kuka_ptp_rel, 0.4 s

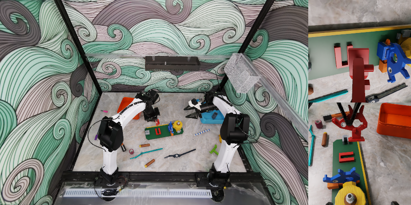R joints -2 116 97 -80 -64 -102, 365 -165 192, -4 90 -43, 100 5 3, 58. L joints -31 112 102 -69 16 -46, 327 42 153, 2 -34 -94, 21 -92 34, 8. Camera -135 54 887, 65 0 -76, 1 -100 1

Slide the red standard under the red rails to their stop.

R: PTP_REL {A1 -0.83, A2 0.43, A3 0.64, A4 -1.30, A5 -0.07, A6 -1.98}
R: GRIP(58.2)
L: PTP_REL {A1 -3.80, A2 9.89, A3 12.48, A4 -7.32, A5 -7.33, A6 -1.94}
L: GRIP(0.0)
